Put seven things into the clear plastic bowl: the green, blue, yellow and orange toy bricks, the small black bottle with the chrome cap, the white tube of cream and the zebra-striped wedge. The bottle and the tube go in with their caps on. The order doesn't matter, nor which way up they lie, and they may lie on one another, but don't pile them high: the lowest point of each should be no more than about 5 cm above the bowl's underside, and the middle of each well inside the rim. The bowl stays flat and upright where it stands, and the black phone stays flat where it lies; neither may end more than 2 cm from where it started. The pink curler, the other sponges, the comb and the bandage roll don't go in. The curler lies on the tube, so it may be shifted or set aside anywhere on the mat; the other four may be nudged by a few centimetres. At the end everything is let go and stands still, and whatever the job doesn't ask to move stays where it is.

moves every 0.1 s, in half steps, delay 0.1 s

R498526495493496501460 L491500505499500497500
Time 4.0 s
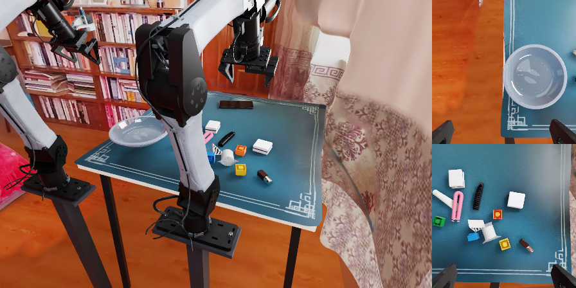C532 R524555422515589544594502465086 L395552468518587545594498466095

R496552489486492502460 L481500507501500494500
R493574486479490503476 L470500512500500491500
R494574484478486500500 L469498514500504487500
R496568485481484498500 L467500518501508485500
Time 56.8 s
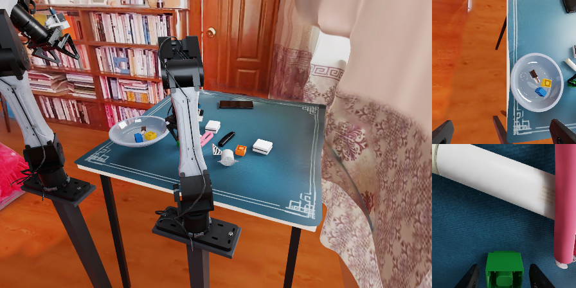C532 R471623454500600499581500442051 L376552476536582545592478466095

R500518500502500501460
R500520496499500502460
R499524493497500501467
R499522493496498500470
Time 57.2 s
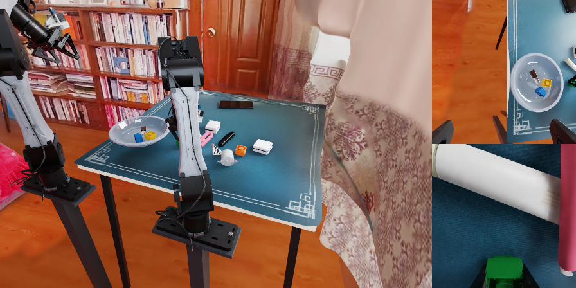C532 R471624454500600501581501442031 L376552476536582545592478466095

R499522493496498500470
R499522493496500500470
R499522493
R499522493
R499522493
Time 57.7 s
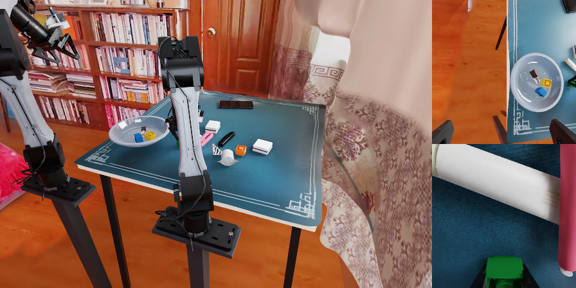C532 R471624454500600500581500442031 L376552476536582545592478466095

R499522493494500499490
R499522493494500499490
R499522493494500499490
R499522493494500499490
R499522493494498499490
R499484493494500499490
R501446494
R498418495496502500490
R495398502501506503490
R480396506505512504490
R466396506506516505490
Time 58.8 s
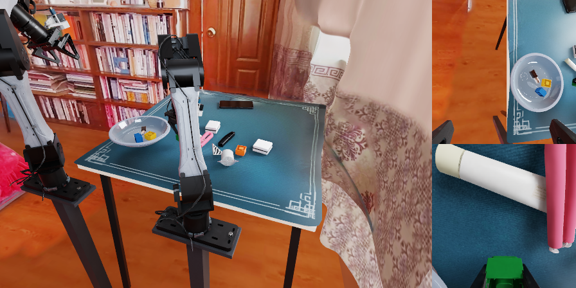C532 R471613455500600500579500439031 L376552476536582545592478466095

R445406518507518508490
R425422522509516509490
R415448526506518510490
R412478527502518510490
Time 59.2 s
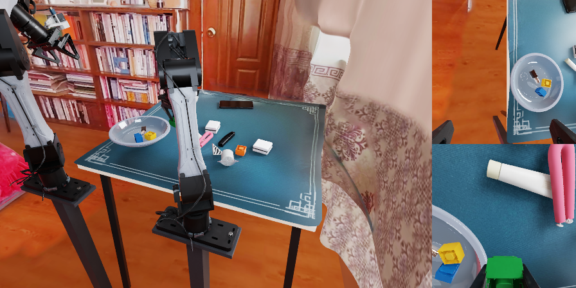C532 R461602461497600509574508434031 L376552476536582545592478466095

R413498529498520508490
R412502531500520509490
R411494533502522510490
R411490533504522511490
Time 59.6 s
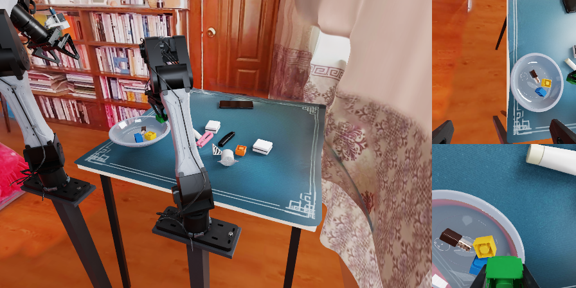C532 R449603467495599510569511428031 L376552476536582545592478466095

R410490535504522511490
R412494531503520508490
R413498529506520512490
R415502526507520512490
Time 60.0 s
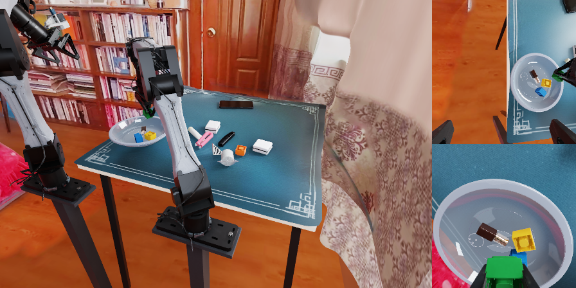C532 R434603475491598517560519423031 L376552476536582545592478466095

R416508527511520514490
R415512535515518516490
R435510529512514512490
R441526531512514512490
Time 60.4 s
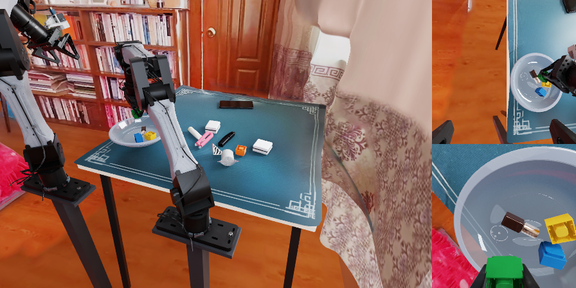C532 R424605477487597521554524419031 L376552476536582545592478466095

R442538532510514511490
R454534527509510509490
R465550517503508504490
R477552511499506502490
